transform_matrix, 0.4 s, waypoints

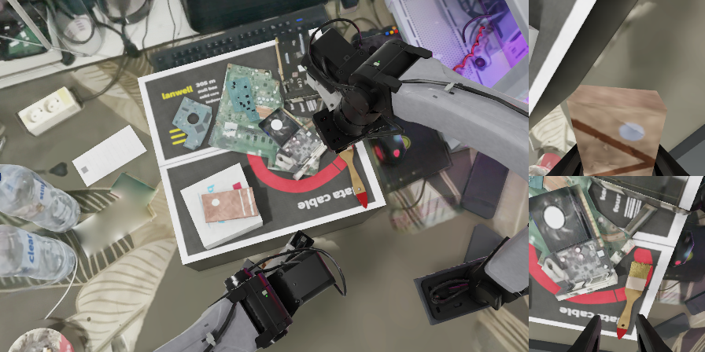R 306 -144 299, 8 4 -100, 20 -98 -3, 34. L 93 53 252, 10 -5 -99, -79 -62 -5, 58. Camera 81 56 1038, 25 -7 -97, -28 -96 0
right matrix: 0.976 0.205 0.078 0.306 0.202 -0.978 0.044 -0.144 0.085 -0.027 -0.996 0.299; gripper: 0.034
left matrix: 0.609 -0.787 0.099 0.093 -0.787 -0.615 -0.051 0.053 0.101 -0.047 -0.994 0.252; gripper: 0.058

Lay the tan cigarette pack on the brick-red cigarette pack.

right matrix: 0.976 0.205 0.079 0.306 0.202 -0.978 0.045 -0.144 0.087 -0.028 -0.996 0.299
left matrix: 0.058 -0.986 0.154 0.201 -0.994 -0.072 -0.087 0.068 0.097 -0.148 -0.984 0.334; gripper: 0.055
